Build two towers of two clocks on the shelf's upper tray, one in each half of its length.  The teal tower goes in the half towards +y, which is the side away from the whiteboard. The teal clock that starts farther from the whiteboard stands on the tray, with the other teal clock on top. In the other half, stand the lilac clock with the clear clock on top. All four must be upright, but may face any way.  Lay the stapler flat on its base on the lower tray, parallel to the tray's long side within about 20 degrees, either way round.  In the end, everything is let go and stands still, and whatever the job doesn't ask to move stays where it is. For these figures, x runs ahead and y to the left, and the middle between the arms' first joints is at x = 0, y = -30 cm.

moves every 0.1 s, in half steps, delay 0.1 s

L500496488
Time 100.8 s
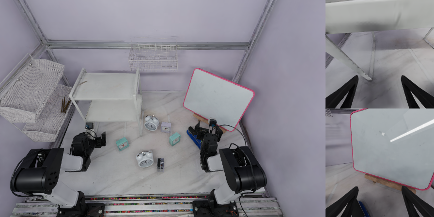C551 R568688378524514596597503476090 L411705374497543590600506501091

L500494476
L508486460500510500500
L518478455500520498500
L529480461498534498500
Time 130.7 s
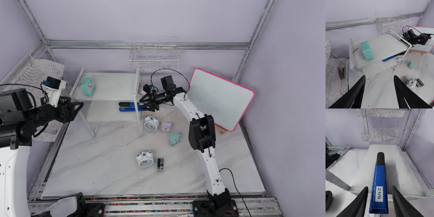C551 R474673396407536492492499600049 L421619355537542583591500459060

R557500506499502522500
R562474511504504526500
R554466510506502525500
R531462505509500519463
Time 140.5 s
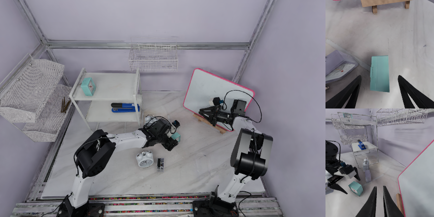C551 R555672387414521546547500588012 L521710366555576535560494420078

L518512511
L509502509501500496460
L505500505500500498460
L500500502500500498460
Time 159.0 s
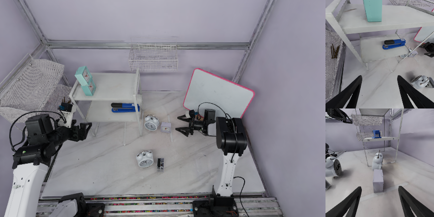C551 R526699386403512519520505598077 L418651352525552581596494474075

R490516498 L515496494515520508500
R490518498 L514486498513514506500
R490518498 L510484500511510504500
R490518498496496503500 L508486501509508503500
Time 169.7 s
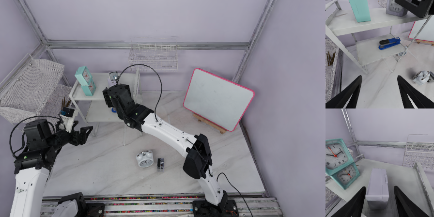C551 R449628385458517589591506542059 L420652350532547582593500464075

R512446458503496508500
R520428442505496507500
R547418436503494508500 L516506500498498500505
R572418439501492506500 L530512500496496501505
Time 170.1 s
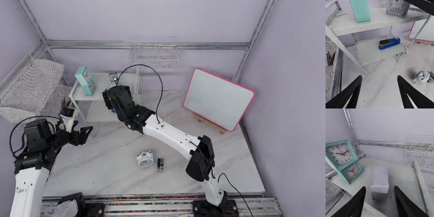C551 R451626380458518589590505542059 L420652350532547582593500464076

R604432450496488501500 L556522498492494501500
R621444458491482497500 L564532496488488502500
R635462470489478494500 L574548493486482500500
R638474475488476490500 L572558495484474500500
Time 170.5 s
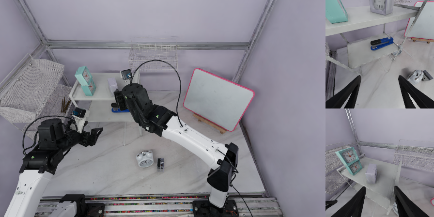C551 R469616371455522587589505545059 L432653349535550579591501459080

R629492469488472488500 L573564489484470500500
R620504462488468486500 L573562489486466502500
R614514453488466486500 L576562479492462499500
R612516449488466488500 L577566472494460499500
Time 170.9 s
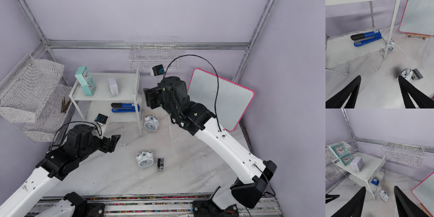C551 R496613368452530583587503549059 L451661345534557575591499460080

R609516443490466489500 L575570460500458498500
R609516441490466489500 L572564455506456497500
R596518441493466491500 L569566449511458494500
R582518443493466491500 L567570449515458494500
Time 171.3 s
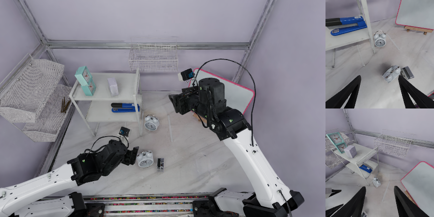C551 R521615362450537578584501554059 L471673335527561575594500466080

R559518449495468495500 L560570453519460491500
R542516455495468497500 L558568455521462491500
R521510463498472498500 L555556459523466489500
R508504471500474500500 L557546459524470486500
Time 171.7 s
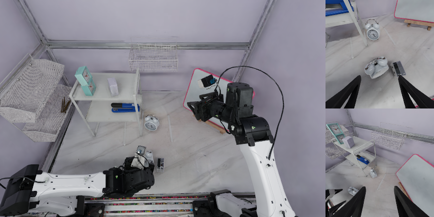C551 R536618356448543574582500558059 L485687324518558580597503476080

R493498481502478502500 L555542461524472486500
R488492488505482503500 L551546462523476491500
R485490494505484503500 L536544472521478495500
R488488498505488503500 L521540481520482499500
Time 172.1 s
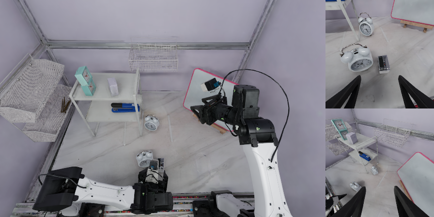C551 R538620353444545570578500562059 L499696316515551585599498484080

R490488500505490503500 L501528496519484503500
R490486501505492503500 L491518505515488506500
R490486501507492503500 L481508511513492508500
R490484501507492505500 L477500509512494510500
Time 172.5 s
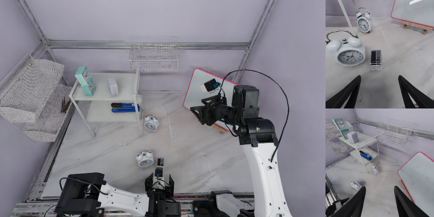C551 R538620353443545569577500563059 L504702313512547587599494490080

R490484501507492505500 L477500509512496512500
R490484501507492503500 L477500508510496513500
R490484503507492503500 L477502508510498513500
R490482503507492505500 L477502508510498515500
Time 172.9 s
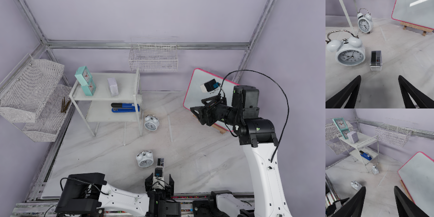C551 R538621352443545569577500563059 L504701314512547588599493491080

R490484503507492505500 L477502508510498515500
R490482503507492505500 L475502508510498515500
R490482503507492505500 L475502508510498515500
R490484503507492505500 L475502508510498515500
R490482503507492503500 L475502508510498515500
R490484503507492503500 L475502508510498515500
R490482503507492505500 L477504506508498515500
R490482503507492505500 L481508505506498513500
R490482503507492505500 L484508502503498510500
